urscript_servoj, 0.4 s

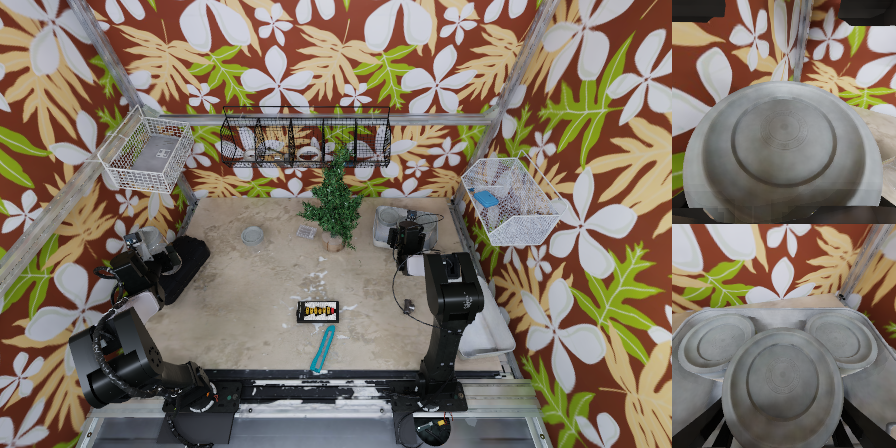R joints 3 113 56 28 15 8, 514 -317 74, 85 -22 -48, -24 -97 1, 77. L joints 33 82 36 26 10 1, 374 507 173, 87 36 -34, 38 -92 1, 91. Camera -119 -57 906, 63 0 -78, -1 -100 0
servoj([0.0557, 1.9661, 0.9750, 0.4823, 0.2700, 0.1385]) # right
rq_move(38) # right
servoj([0.5784, 1.4244, 0.6358, 0.4500, 0.1667, 0.0188]) # left
rq_move(1) # left

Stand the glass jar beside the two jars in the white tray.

servoj([0.0578, 1.9765, 0.9432, 0.5009, 0.2531, 0.1371]) # right
rq_move(85) # right
servoj([0.5701, 1.4345, 0.6383, 0.4635, 0.1599, 0.0168]) # left
rq_move(0) # left
